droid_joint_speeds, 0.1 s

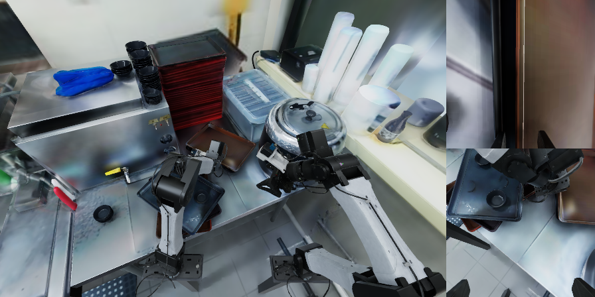R joints 16 63 75 -69 -30 -37, 219 -80 293, 32 62 -72, 89 -46 -1, 86. L joints -20 114 64 1 -11 -81, 470 99 40, 67 -3 -74, 67 -41 62, 29. Camera -122 64 829, 65 -1 -76, 1 -100 2

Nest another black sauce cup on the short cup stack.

[0.00, 0.00, 0.00, 0.00, 0.00, 0.00, 0.08, 0.03, -0.27, -0.06, -0.21, 0.02, 0.01, 0.68]
